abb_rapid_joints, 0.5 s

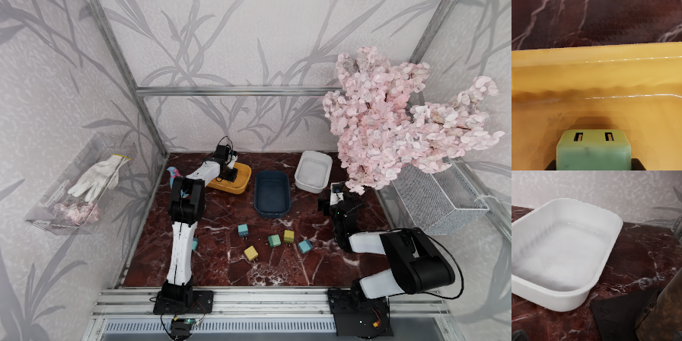R joints 12 86 19 50 17 -7, 378 -278 118, 95 -11 -28, -6 -98 20, 93. L joints -11 136 106 -31 5 8, 555 179 30, 45 -18 -87, -35 -94 1, 42. Camera -113 56 879, 64 0 -77, 0 -100 0
T_ROB_R: MoveAbsJ [11.7,86.2,18.5,50.5,17.3,-6.7], vmax, fine, tool0;
T_ROB_R: g_MoveTo 92.6;
T_ROB_L: MoveAbsJ [-10.9,135.9,106.3,-31.2,5.2,7.9], vmax, fine, tool0;
T_ROB_L: g_MoveTo 41.5;

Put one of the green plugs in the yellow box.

T_ROB_L: MoveAbsJ [-10.6,136.0,106.8,-30.8,5.4,8.2], vmax, fine, tool0;
T_ROB_L: g_MoveTo 28.2;
